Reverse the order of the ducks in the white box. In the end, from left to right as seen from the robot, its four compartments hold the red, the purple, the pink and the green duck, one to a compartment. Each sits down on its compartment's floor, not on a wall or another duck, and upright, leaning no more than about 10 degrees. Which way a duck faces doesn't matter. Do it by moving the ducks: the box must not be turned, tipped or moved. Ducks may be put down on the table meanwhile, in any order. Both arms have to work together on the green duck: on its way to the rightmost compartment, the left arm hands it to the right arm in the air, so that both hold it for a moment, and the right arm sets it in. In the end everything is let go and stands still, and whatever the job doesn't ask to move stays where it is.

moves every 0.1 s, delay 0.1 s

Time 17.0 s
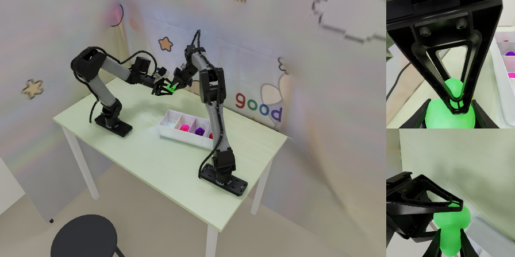C545 R474729549435576506575565492023 L476733553592537490484514402049

L501497500501500499494
L501497500501500499494
L501497500501501499494
L501498500500501499494
L501498500500501499495
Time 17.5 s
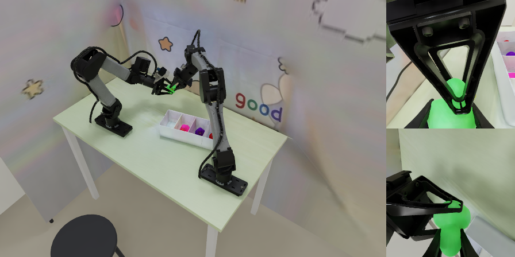C545 R474729549435576505575565492023 L476733553592537490484514402043

L501498500500501499495
L501498500500501499507
L501498500
L501498500
L501498500
